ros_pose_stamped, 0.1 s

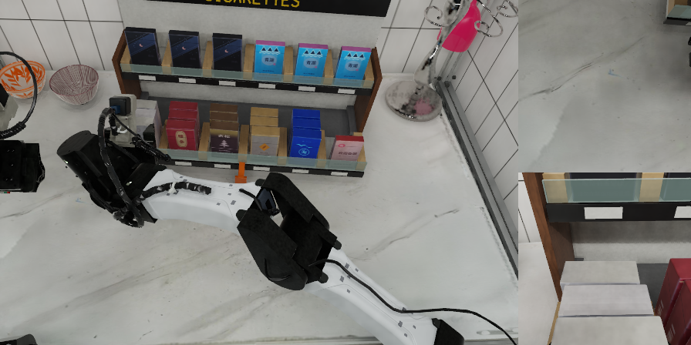R 438 180 133, 97 -9 -22, -9 -100 0, 49. L 269 327 219, 49 0 -87, -1 -100 0, 71. Camera -120 3 742, 59 -7 -80, -5 -100 5
right_pose: {position: {x: 0.4376, y: 0.1798, z: 0.1328}, orientation: {x: 0.780, y: -0.035, z: 0.624, w: 0.030}}
right_gripper: {position: 0.0489}
left_pose: {position: {x: 0.2692, y: 0.3267, z: 0.2189}, orientation: {x: 0.968, y: -0.003, z: 0.253, w: 0.002}}
left_gripper: {position: 0.0712}

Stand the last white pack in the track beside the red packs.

right_pose: {position: {x: 0.4411, y: 0.1797, z: 0.1292}, orientation: {x: 0.779, y: -0.037, z: 0.625, w: 0.029}}
right_gripper: {position: 0.0382}
left_pose: {position: {x: 0.2692, y: 0.3267, z: 0.2189}, orientation: {x: 0.968, y: -0.003, z: 0.252, w: 0.002}}
left_gripper: {position: 0.0724}
